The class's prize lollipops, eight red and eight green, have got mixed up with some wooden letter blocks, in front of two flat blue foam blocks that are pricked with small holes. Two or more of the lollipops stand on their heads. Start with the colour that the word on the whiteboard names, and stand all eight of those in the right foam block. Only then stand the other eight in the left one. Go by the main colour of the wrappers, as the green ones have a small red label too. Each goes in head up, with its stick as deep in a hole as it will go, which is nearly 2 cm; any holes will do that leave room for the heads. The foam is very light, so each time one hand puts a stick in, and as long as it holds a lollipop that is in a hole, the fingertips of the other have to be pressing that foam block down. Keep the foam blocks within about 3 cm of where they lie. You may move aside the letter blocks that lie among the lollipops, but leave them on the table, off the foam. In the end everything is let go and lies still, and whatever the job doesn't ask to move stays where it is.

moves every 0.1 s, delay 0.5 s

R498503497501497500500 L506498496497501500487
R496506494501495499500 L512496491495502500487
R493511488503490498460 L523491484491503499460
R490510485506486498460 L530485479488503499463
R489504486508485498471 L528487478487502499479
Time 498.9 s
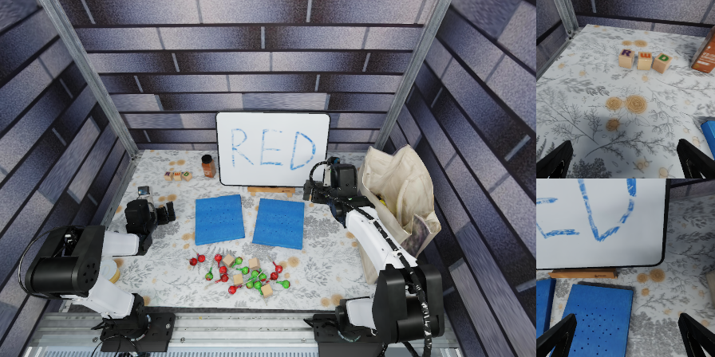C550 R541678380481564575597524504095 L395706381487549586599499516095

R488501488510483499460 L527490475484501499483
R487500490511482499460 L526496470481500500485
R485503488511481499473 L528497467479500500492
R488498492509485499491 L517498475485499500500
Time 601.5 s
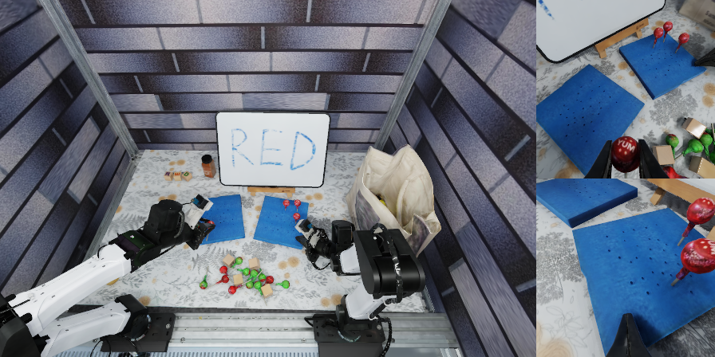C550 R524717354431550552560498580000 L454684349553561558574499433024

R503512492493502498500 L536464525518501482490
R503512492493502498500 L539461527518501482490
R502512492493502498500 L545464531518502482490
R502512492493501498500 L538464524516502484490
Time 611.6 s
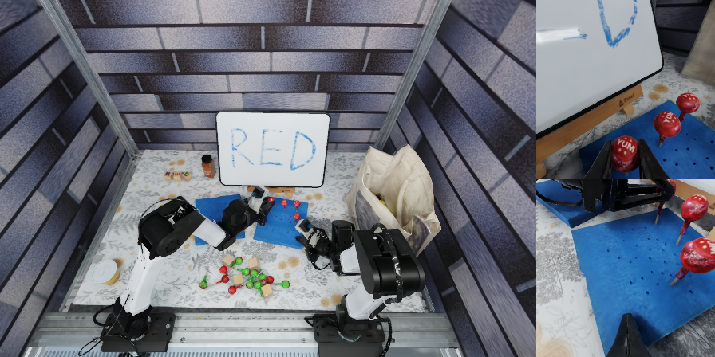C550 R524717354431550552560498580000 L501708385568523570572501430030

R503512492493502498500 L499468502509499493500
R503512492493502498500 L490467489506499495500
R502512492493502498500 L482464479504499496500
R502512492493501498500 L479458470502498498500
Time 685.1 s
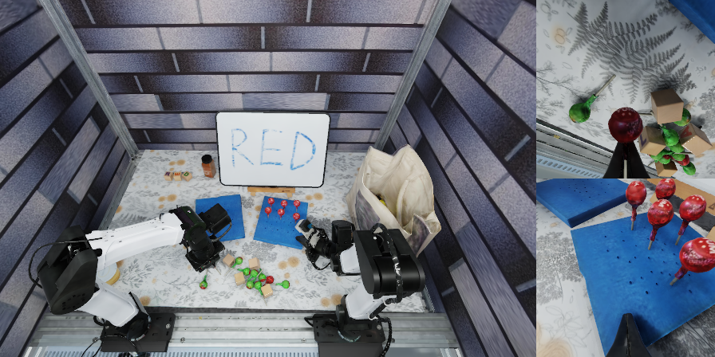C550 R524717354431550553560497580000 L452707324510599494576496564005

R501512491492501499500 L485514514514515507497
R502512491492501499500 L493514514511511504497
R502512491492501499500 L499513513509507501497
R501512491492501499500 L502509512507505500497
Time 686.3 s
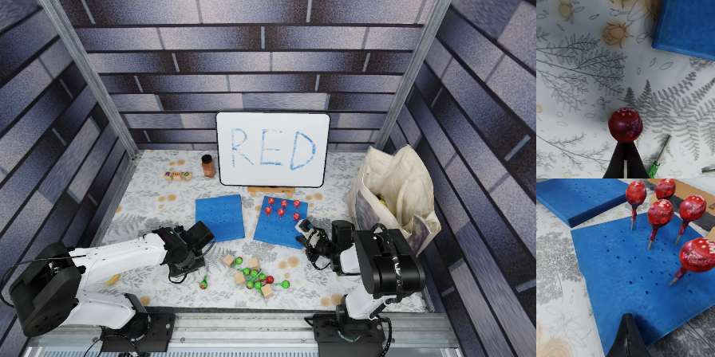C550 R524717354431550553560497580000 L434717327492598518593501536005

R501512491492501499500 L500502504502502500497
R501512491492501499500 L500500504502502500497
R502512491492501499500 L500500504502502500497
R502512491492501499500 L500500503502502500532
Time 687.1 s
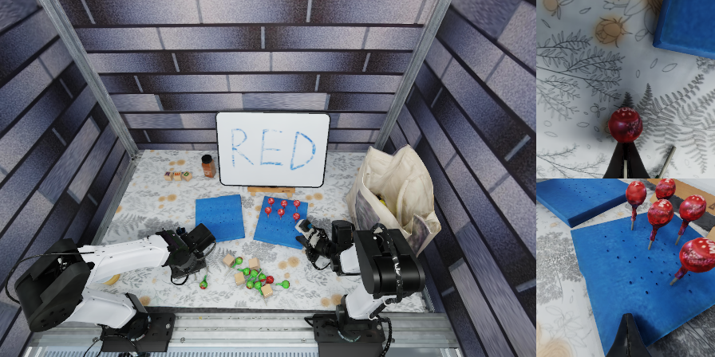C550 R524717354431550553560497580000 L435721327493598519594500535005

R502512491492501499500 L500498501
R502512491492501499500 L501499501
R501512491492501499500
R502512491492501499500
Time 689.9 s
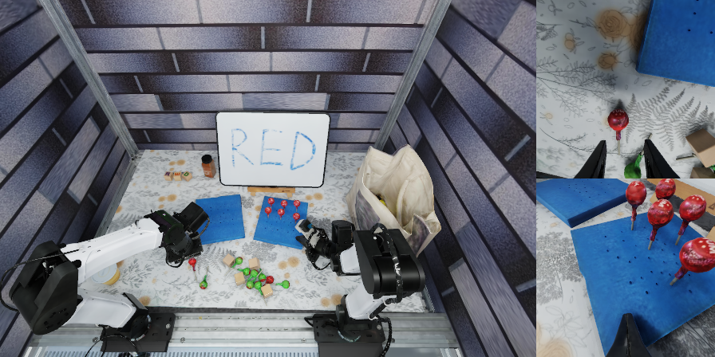C550 R524717354431550553560497580000 L434709333497599512594498535035

R501512491492501499500 L500501499493501498500
R501512491492501499500 L500501496494501499500
R502512491492501499500 L500501496495500499500
R502512491492501499500 L500501497495500499500
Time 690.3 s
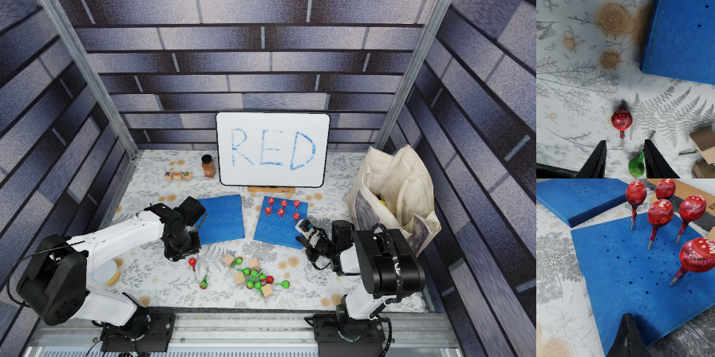C550 R524717354431550553560497580000 L433709334499600504594499533035

R502512491492501499500 L500501498496499499500
R501512491492501499500 L500501498497499499500
R501512491492501499500 L500501498
R502512491492501499500
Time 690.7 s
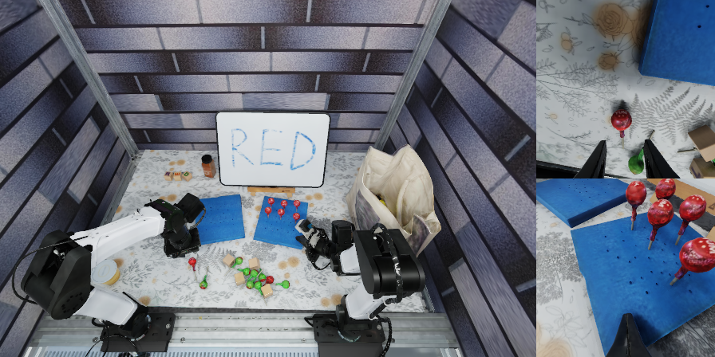C550 R524717354431550553560497580000 L433709335501600501595499532035

R502512491492501499500
R501512491492501499500
R501512491492501499500
R502512491492501499500
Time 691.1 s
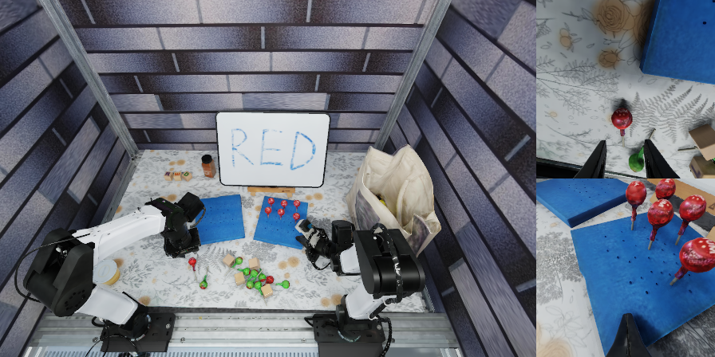C550 R524717354431550553560497580000 L433709334501600498594499533035

R502512491492501499500 L499510499500499500500
R501512491492501499500 L499517498499498500500
R501512491492501499500 L499520497
R502512491492501499500 L499521496
R502512491492501499500 L500519498
R501512491492501499500 L500517499
R501512491492501499500 L500516499
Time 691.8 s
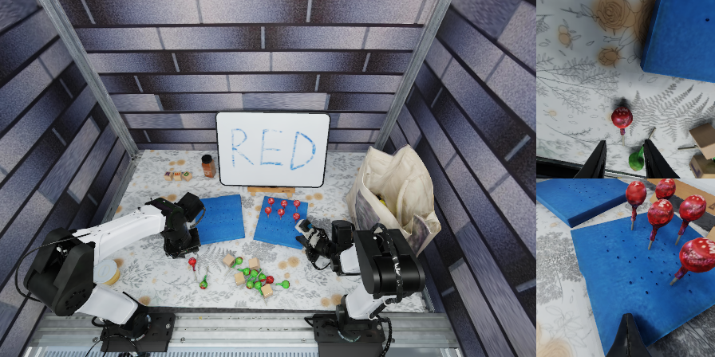C550 R524717354431550553560497580000 L433710334502600497594499533035

R502512491492501499500 L500515499
R502512491492501499500 L500514499
R501512491492501499500 L500513498
R501512491492501499500 L500513498
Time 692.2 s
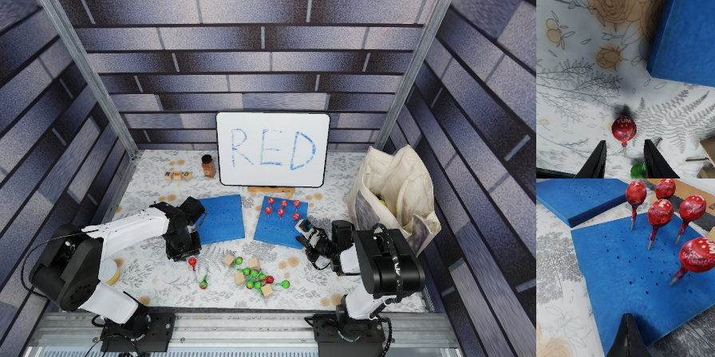C550 R524717354431550553560497580000 L433715333501600496594500533035

R502512491492501499500 L499511498
R502512491492501499500 L499509497
R501512491492501499500 L499506497
R501512491492501499500 L499505497
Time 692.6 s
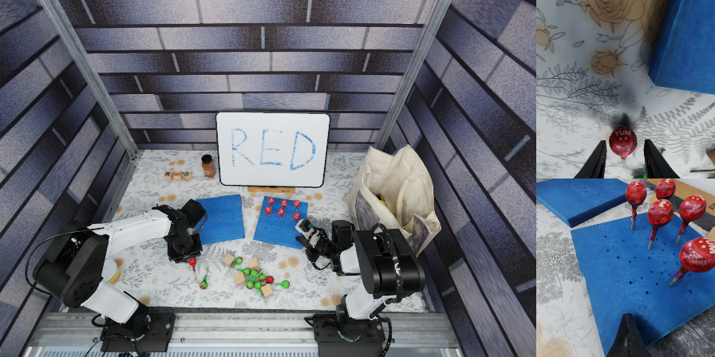C550 R524717354431550553560497580000 L433718334502600496594500533035

R502512491492501499500 L499505497
R502512491492501499500 L499505496
R501512491492501499500 L499504496
R501512491492501499500 L499503498499498500465
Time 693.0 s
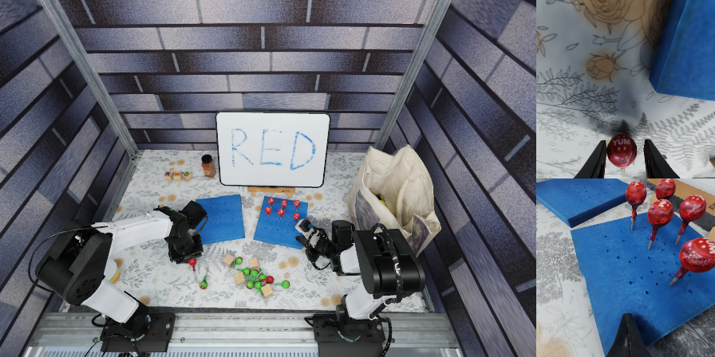C550 R524717354431550553560497580000 L433720334502600496594499533035

R501512491492501499500 L500501500500499500465
R502512491492501499500 L500500500500499500477
R502512491492501499500 L500500500500499500477
R501512491492501499500 L500500500500500500477
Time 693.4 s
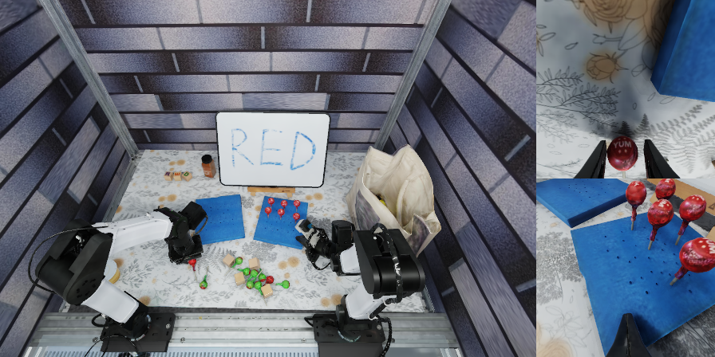C550 R524717354431550553560497580000 L433721333502600496594499534035

R501512491492501499500
R502512491492501499500
R501512491492501499500
R501512491492501499500
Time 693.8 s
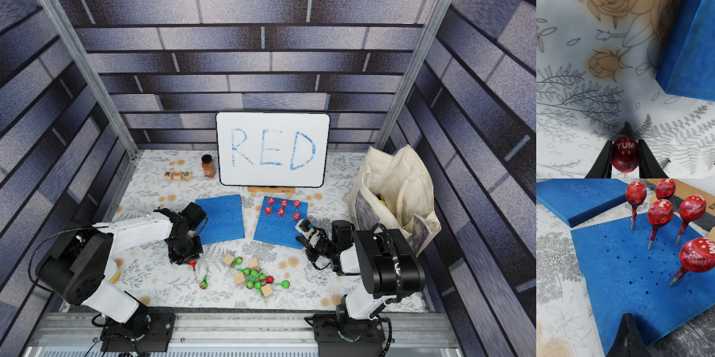C550 R524717354431550553560497580000 L432721333502600496594500535024

R502512491492501499500
R502512491492501499500
R501512491492501499500
R501512491492501499500
R502512491492501499500
R502512491492501499500
R502512491492501499500
R501512491492501499500
R501512491492501499500
R501512491492501499500 L500494500
R502512491492501499500 L500488500
R502512491492501499500 L501473501502501499490
R501512491492501499500 L502458502504502499490
R501512491492501499500 L508452506510507496490
R502512491492501499500 L511454506515511495490
R502512491492501499500 L514463504517514496490
R501512491492501499500 L517468505519515496490
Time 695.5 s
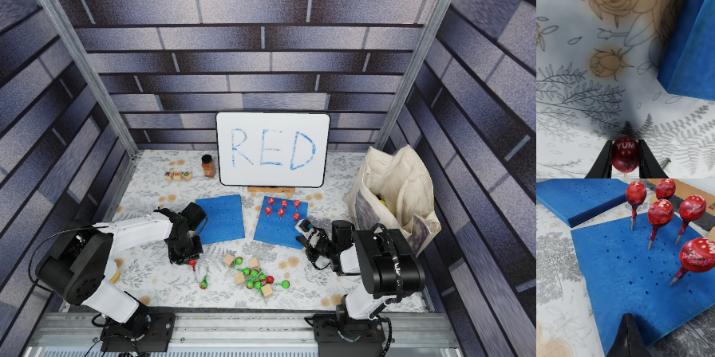C550 R524717354431550553560497580000 L432721333502600495594500535024

R501512491492501499500 L521471509521516496490
R502512491492501499500 L523473512523516495490
R501512491492501499500 L527475514524516495490
R502512491492501499500 L530476517525515494490
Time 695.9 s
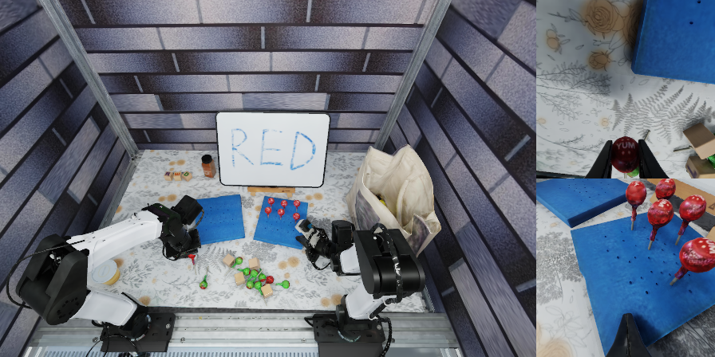C550 R524717354431550553560497580000 L435709334507600506595492530024

R502512491492501499500 L534476520526515493490
R501512491492501499500 L536475522527515492490
R501512491492501499500 L539473523528515491490
R502512491492501499500 L542471524529515491490
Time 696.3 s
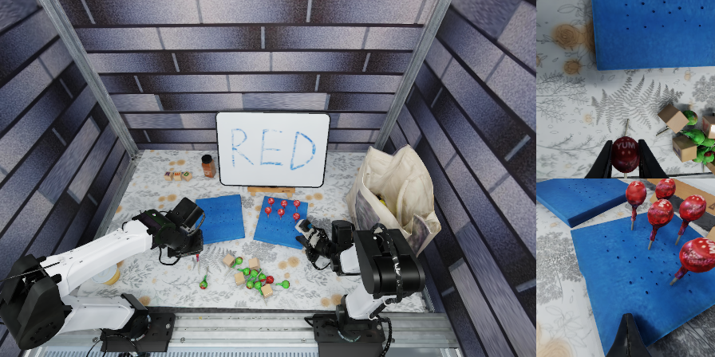C550 R524717354431550553560497580000 L441701335514597521598483512024

R502512491492501499500 L545470525530515490490
R501512491492501499500 L547470526530515489490
R501512491492501499500 L549470527530515489490
R502512491492501499500 L552471527530515489490
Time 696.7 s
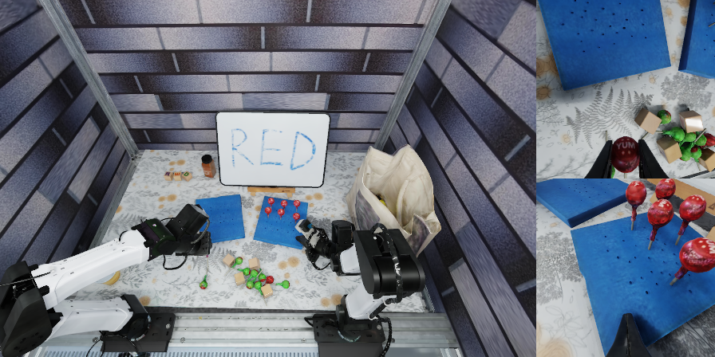C550 R524717354431550553560497580000 L450697337524590536597477492024

R502512491492501499500 L554471527529515488490
R501512491492501499500 L555470526529515487490
R501512491492501499500 L543469521524511488490
R501512491492501499500 L544468519524512488490
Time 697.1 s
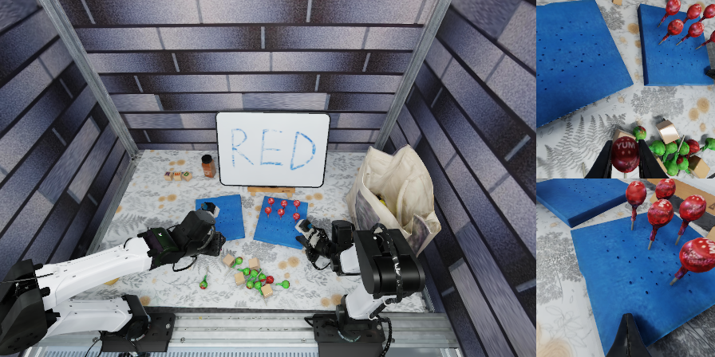C550 R524717354431550553560497580000 L462694341537578550592475471024

R502512491492501499500 L547467519525513488490
R502512491492501499500 L542471516522511489490
R502512491492501499500 L545472514522512488490
R501512491492501499500 L550466515524513486490
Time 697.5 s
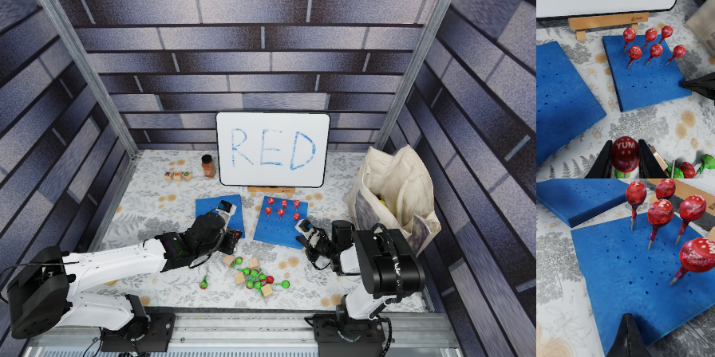C550 R524717354431550553560497580000 L475693346550565558585477452024

R501512491492501499500 L546466514522512487490
R501512491492501499500 L550464514523513487490
R502512491492501499500 L554457516524514485490
R502512491492501499500 L552456515523513484490
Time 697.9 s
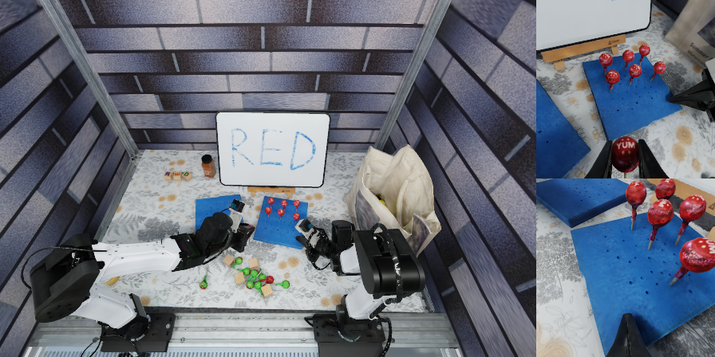C550 R524717354431550553560497580000 L485693350558554561579482441024

R501512491492501499500 L552462513523513485490
R501512491492501499500 L551465511523513485490
R502512492492501499500 L543466508520511486490
R502512491492501499500 L533473505517509488490
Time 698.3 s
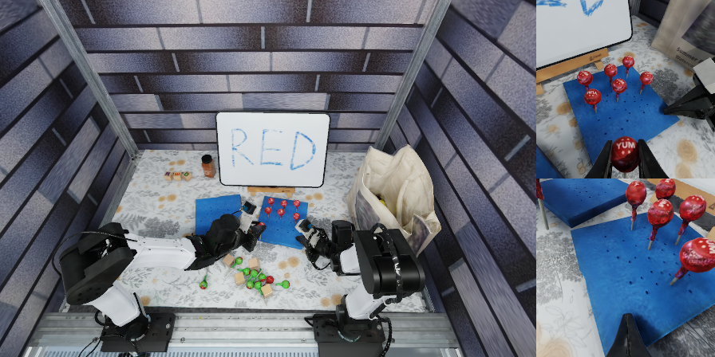C550 R524717354431550553560497580000 L495695354566544561571488431024

R502512491492501499500 L524478503514507488490
R501512491492501499500 L520478502512505489490
R501512491492501499500 L516483502510504491490
R502512491492501499500 L514482501509503491490
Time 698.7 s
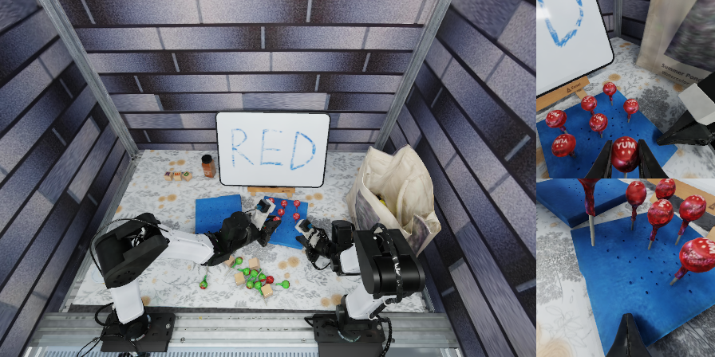C550 R524717354431550553560497580000 L507695359575531558563494422024

R502512491492501499500 L513483502508502491490
R501512491492501499500 L512483502507502491490
R502512491492501499500 L512483501507502492490
R502512491492501499500 L512481501507502492490
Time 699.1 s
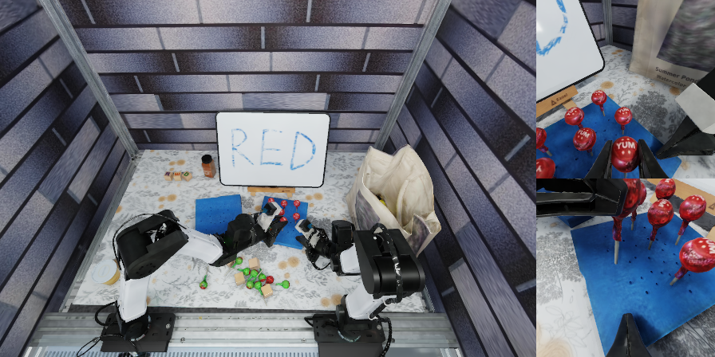C550 R524717354431550553560497580000 L512698359579525556558498419024

R501512491492501499500 L511482501507502492490
R501512491492501499500 L511483501507502492490
R502512491492501499500 L510484500506502493490
R502512491492501499500 L510486500505502494490
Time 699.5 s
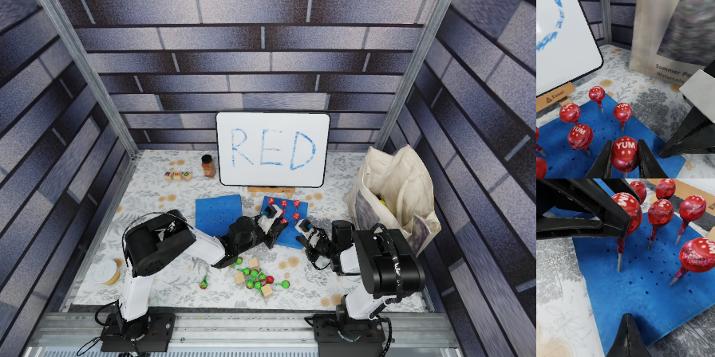C550 R524717354431550553560497580000 L512701360579524556558498419024

R501512491492501499500 L509486500505502495490
R501512491492501499500 L509486500505502495490
R502512491492501499500 L509486499504502495490
R502512491492501499500 L509486499504502495490
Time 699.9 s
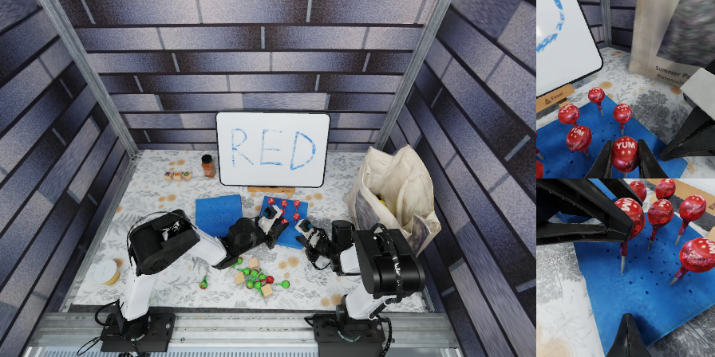C550 R524717354431550553560497580000 L513701360580521556558499418024

R501512491492501499500 L509486500504502495490
R501512491492501499500 L509486500504502495490
R502512491492501499500 L508487499504501496490
R502512491492501499500 L506487499503501496490
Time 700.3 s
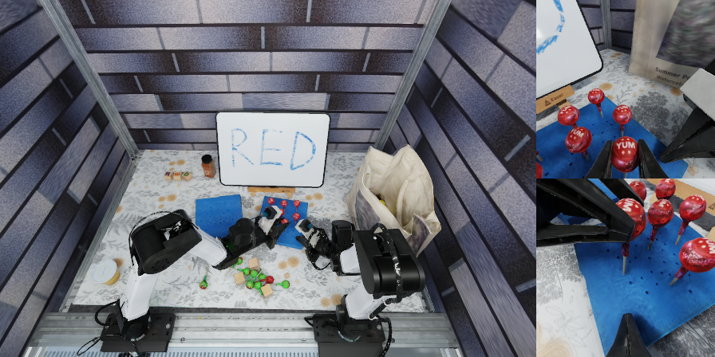C550 R524717354431550553560497580000 L513701360580520556558499418024

R501512491492501499500 L504490499503501497490
R501512491492501499500 L501493501
R502512491492501499500 L500497501
R502512491492501499500
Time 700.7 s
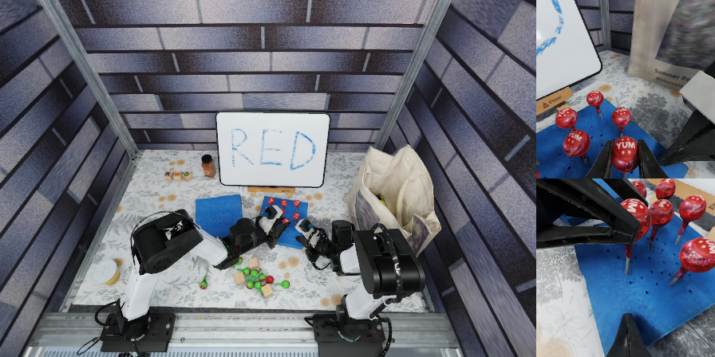C550 R524717354431550553560497580000 L514701360581519556557499418024

R501512491492501499500
R501512491492501499500
R502512491492501499500
R502512491492501499500 L499501501498499499490
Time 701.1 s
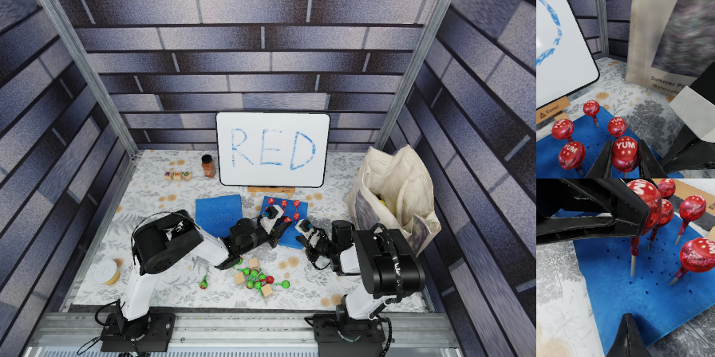C550 R524717354431550553560497580000 L515698360582515555556499417024

R501512491492501499500 L499501501496499498490
R502512491492501499500 L499504500495499499490
R502512491492501499500 L498507500495499501490
R501512491492501499500 L497511499494499502490
R501512491492501499500 L497515499494499504490
R502512491492501499500 L497515499494499504490
R502512491492501499500 L497515499494499504490
R501512491492501499500 L497513499495499504490
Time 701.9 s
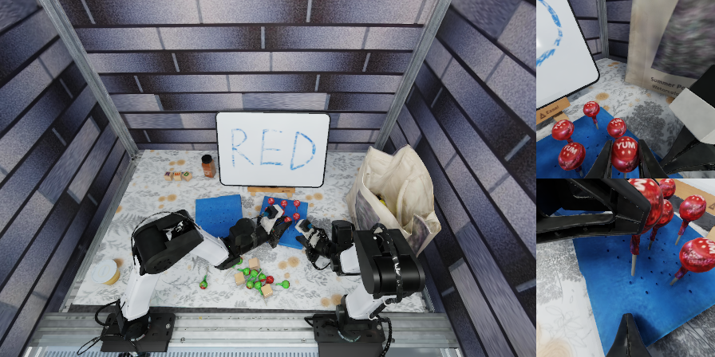C550 R524717354431550553560497580000 L516698360582514556556498417024

R501512491492501499500 L497512499495499504490
R502512491492501499500 L498511500495499503490
R502512491492501499500 L499511500496499502490
R501512491492501499500 L500510501496499501490
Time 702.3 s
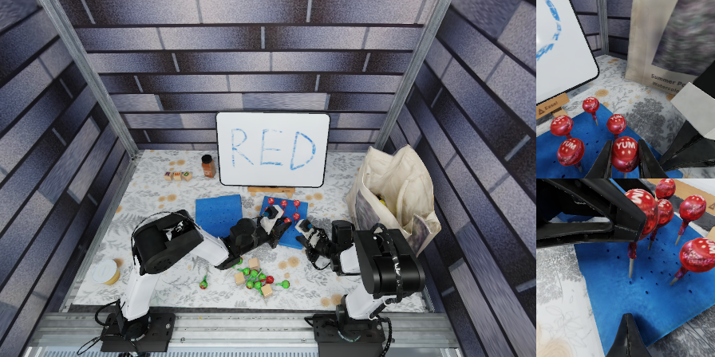C550 R524717354431550553560497580000 L515700360582517555556498417024

R501512491492501499500 L500511501497499501490
R502512491492501499500 L500513501497499501490
R501512491492501499500 L500515501497499502490
R501512491492501499500 L500516500497500503490
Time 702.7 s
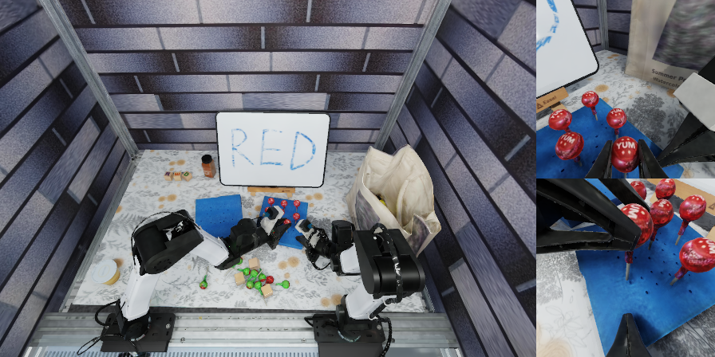C550 R524717354431550553560497580000 L515701359581520555556497417024

R502512491492501499500 L500517499499501504490
R502512491492501499500 L500514499500501504490
R501512491492501499500 L500512499500501504490
R501512491492501499500 L500509499500501503490
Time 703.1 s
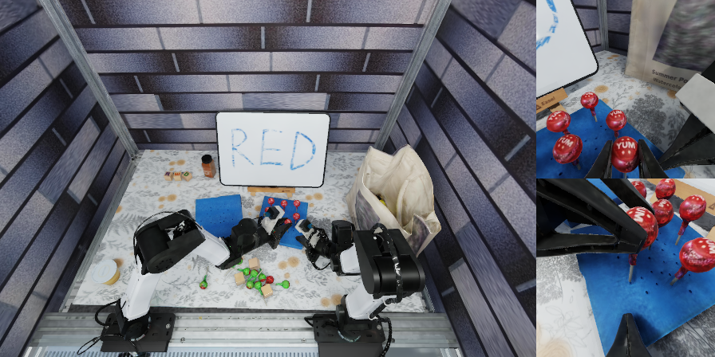C550 R524717354431550553560497580000 L516702360581519555556497417024

R502512491492501499500 L499507499
R502512492492501499500 L499506499
R501512491492501499500 L499505500
R501512491492501499500 L499505500
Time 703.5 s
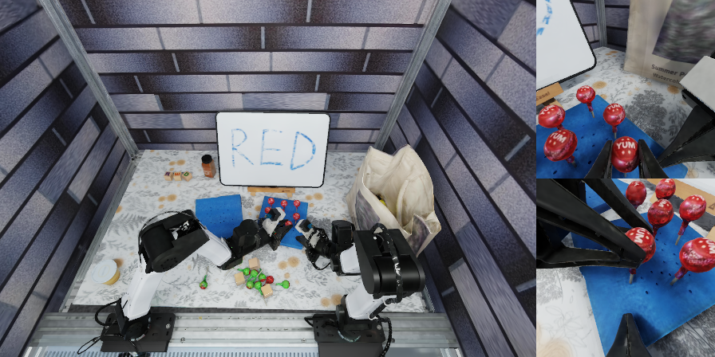C550 R524717354431550553560497580000 L517705360582520554556498417024

R502512491492501499500 L499505500
R502512491492501499500 L499505500
R501512491492501499500 L499505500
R501512491492501499500 L499505499
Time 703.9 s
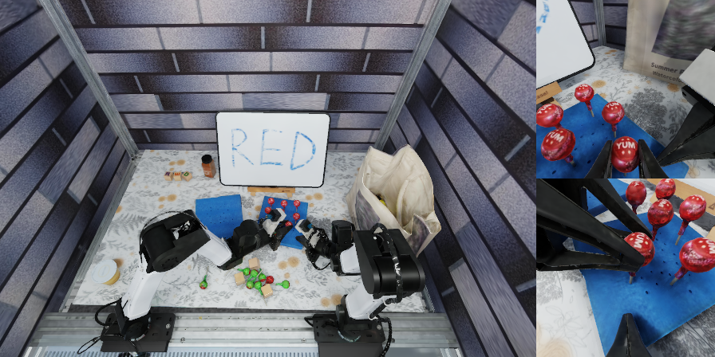C550 R524717354431550553560497580000 L517706360582521554555499416024

R502512491492501499500 L499504499
R501512491492501499500 L499503500
R501512491492501499500 L499503500
R502512491492501499500 L499503499
R502512491492501499500 L499503499
R501512491492501499500 L499503499
R501512491492501499500 L499503499
R501512491492501499500 L499503499
R501512491492501499500 L499503499
R502512491492501499500 L499503500
R502512491492501499500 L499503500499500501514
R501512491492501499500 L499503499499500501513
R501512491492501499500 L499503499499500501511
R501512491492501499500 L500497500
R502512491492501499500 L501494501502500497500
R502512491492501499500 L501493501502500497500
R501512491492501499500 L497491498502500497500
R501512491492501499500 L494490496502500497500
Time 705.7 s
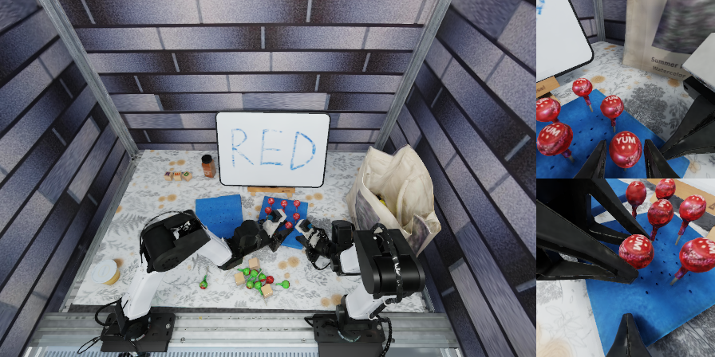C550 R524717354431550553560497580000 L516708359581524553555499416035

R501512491492501499500 L486484489502500498500
R502512491492501499500 L482473485502501499500
R502512491492501499500 L484460480502503502500
R501512491492501499500 L490451479501506505500
R501512491492501499500 L496462475499509511500
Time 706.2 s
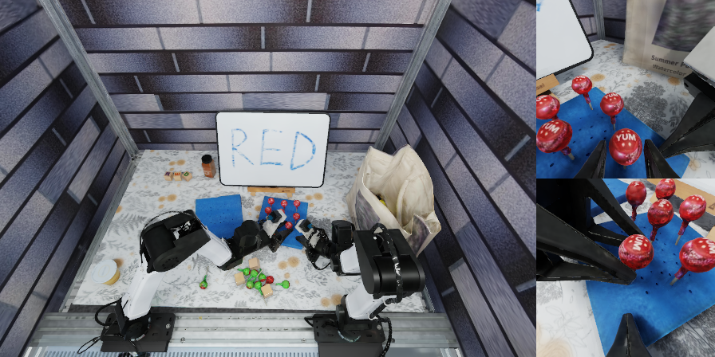C550 R524717354431550553560497580000 L516708359581525553555499416036

R501512491492501499500 L499481469496511519500
R502512491492501499500 L499500465493512525500
R501512491492501499500 L500505465492512527500
R501512491492501499500 L499503466492512527500
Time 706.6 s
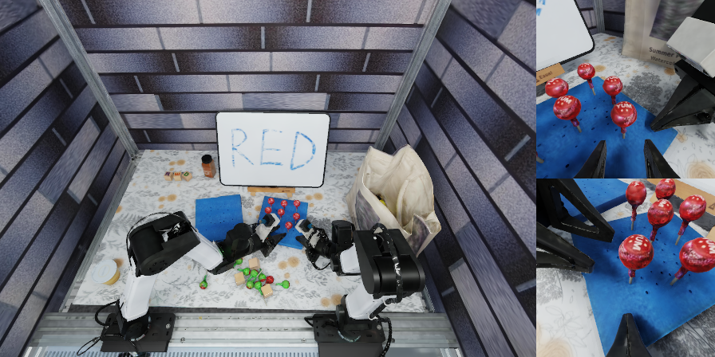C550 R524717354431550553560497580000 L510705354581528552554500416036

R501512491492501499500 L497502467493512526500
R501512491492501499500 L495503466493512526500
R502512491492501499500 L493505465493513526500
R502512491492501499500 L492506465493513526500
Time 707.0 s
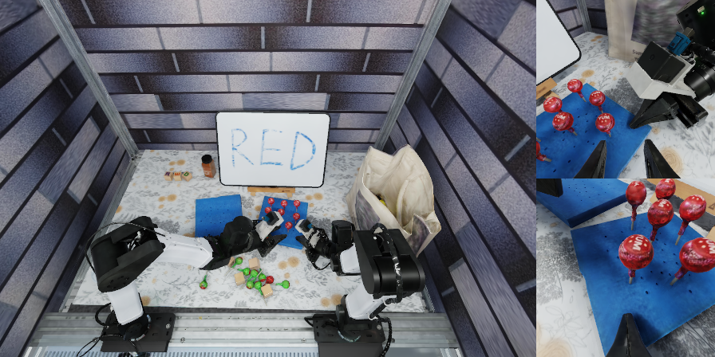C550 R524717354431550553560497580000 L510696346581541543545504411036

R501512491492501499500 L492506465493513526500
R501512491492501499500 L492511465493512526500
R502512491492501499500 L491519464492512528500
R502512491492501499500 L488526464492512528500
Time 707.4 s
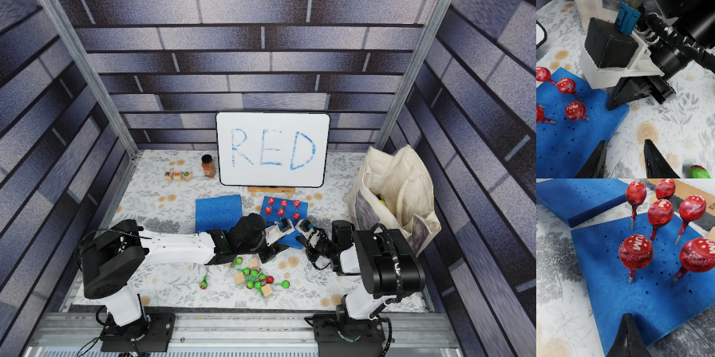C550 R524717354431550553560497580000 L512698338572562530533507406036

R501512491492501499500 L486525468493511527500
R501512491492501499500 L486518475495509521500
R502512491492501499500 L488513480496507518500
R502512491492501499500 L489510484497506515500
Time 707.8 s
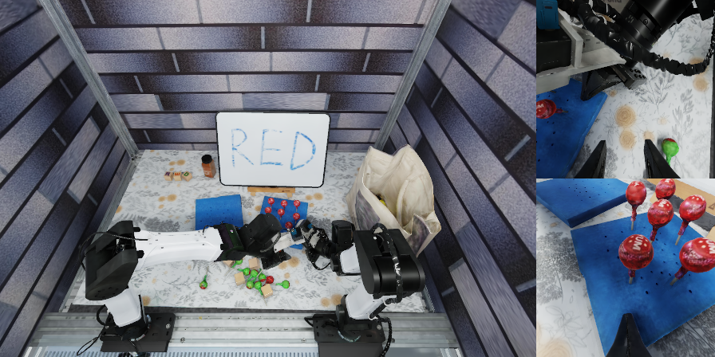C550 R524717354431550553560497580000 L513697328561577518520507402036

R501512491492501499500 L492508486497505513500
R501512491492501499500 L492507487498505511500
R501512491492501499500 L493505489498505510500
R502512491492501499500 L494502491499504507500
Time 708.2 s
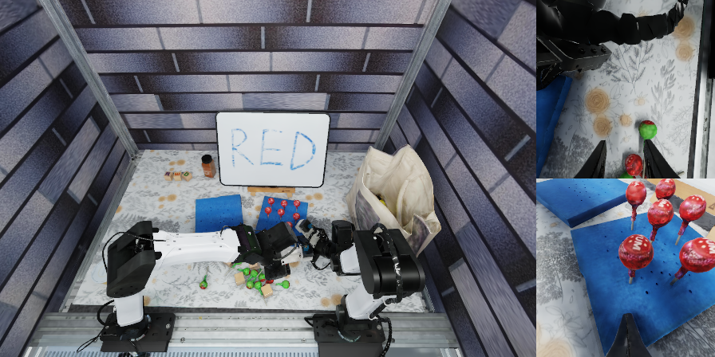C550 R524717354431550553560497580000 L512704320543590507509504400036

R502512491492501499500 L495502492499504507500
R501512491492501499500 L495503491499503507500
R501512491492501499500 L497503491499504507500
R502512491492501499500 L496502493499503506500
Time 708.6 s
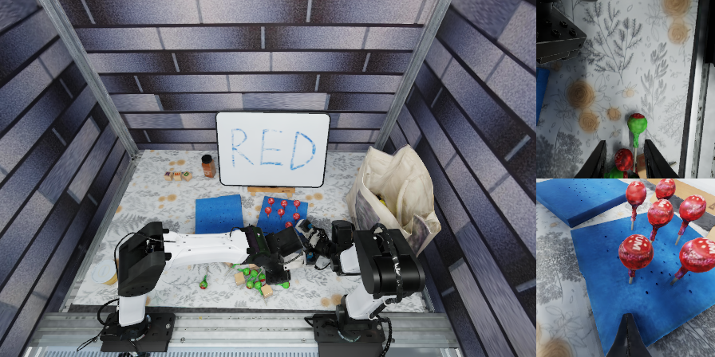C550 R524717354431550553560497580000 L511708316534594503504501400036

R501512491492501499500 L495500495500502505500
R501512491492501499500 L495498497500502503500
R502512491492501499500 L497497497
R502512491492501499500 L497497497
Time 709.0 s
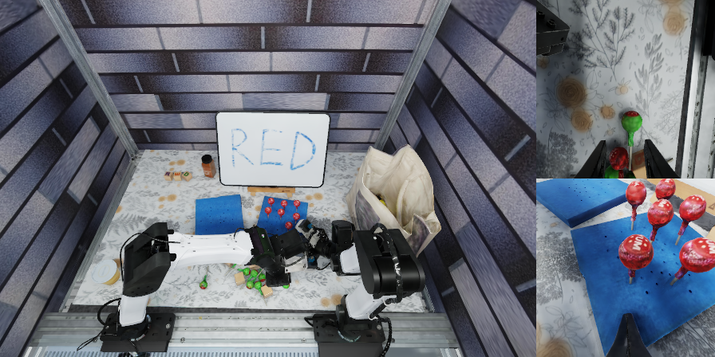C550 R524717354431550553560497580000 L511709315529596501502500400036

R501512491492501499500 L497497497
R501512491492501499500 L498497498
R502512491492501499500 L499497499
R502512491492501499500 L499498500
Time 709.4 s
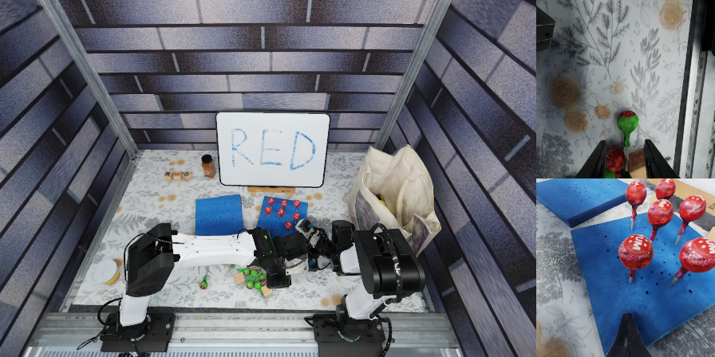C550 R524717354431550553560497580000 L511710314527596500500499400036

R501512491492501499500
R501512491492501499500
R501512491492501499500
R502512491492501499500
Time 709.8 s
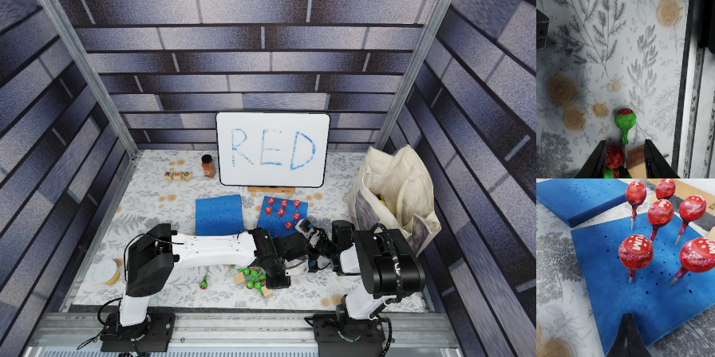C550 R524717354431550553560497580000 L510710313525597499499499400036

R502512491492501499500 L503508500
R501512491492501499500 L505516500
R501512491492501499500 L506518500
R501512491492501499500 L505522500
